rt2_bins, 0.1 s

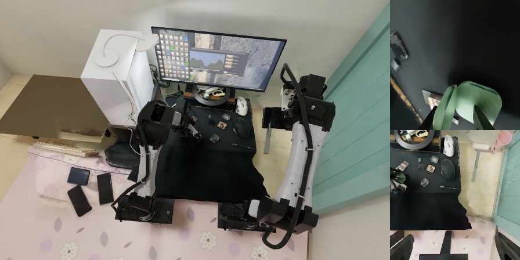R 274 -249 425, 45 0 -89, -1 -100 0, 92. L 446 69 34, 33 -29 -90, -68 59 -44, 37. Camera -131 8 1062, 48 3 -88, 7 -100 1

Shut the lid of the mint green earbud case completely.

0 128 128 128 128 128 128 0 128 128 129 127 126 128 169
